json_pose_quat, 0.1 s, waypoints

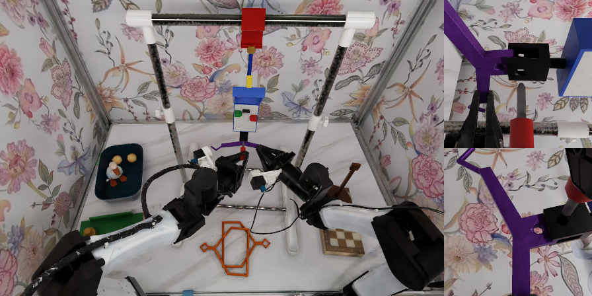R 378 -61 260, 74 66 13, 2 -22 98, 10. L 320 -4 302, 80 -60 -2, 2 -1 100, 13. Camera -129 59 887, 64 0 -77, -1 -100 0
{"right": {"position": [0.378, -0.061, 0.260], "rotation": [0.244, 0.321, 0.576, 0.711], "gripper": 0.010}, "left": {"position": [0.320, -0.004, 0.302], "rotation": [0.627, 0.638, 0.319, 0.312], "gripper": 0.013}}

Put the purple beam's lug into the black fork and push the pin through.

{"right": {"position": [0.378, -0.061, 0.273], "rotation": [0.248, 0.318, 0.568, 0.717], "gripper": 0.000}, "left": {"rotation": [0.625, 0.639, 0.318, 0.315], "gripper": 0.000}}
